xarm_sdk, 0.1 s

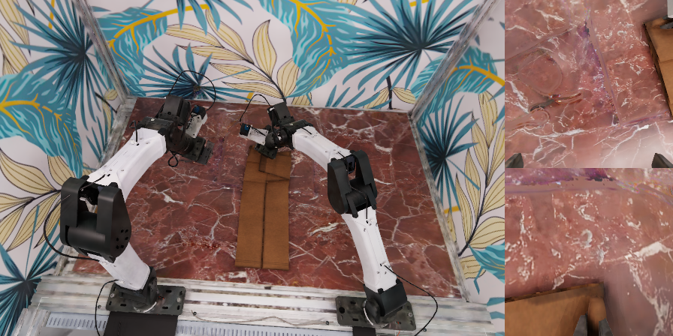R 516 29 28, 32 50 -81, 95 -22 24, 9. L 401 217 152, 45 -17 -88, -35 -94 1, 93. Camera -126 31 884, 54 1 -84, 5 -100 2
right.set_servo_cartesian([516.5, 29.3, 28.4, 163.5, -32.6, 85.9])
right.set_gripper_position(79)
left.set_servo_cartesian([401.1, 216.8, 152.5, 179.5, -28.6, -20.1])
left.set_gripper_position(847)

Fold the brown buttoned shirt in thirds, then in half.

right.set_gripper_position(0)
left.set_gripper_position(850)
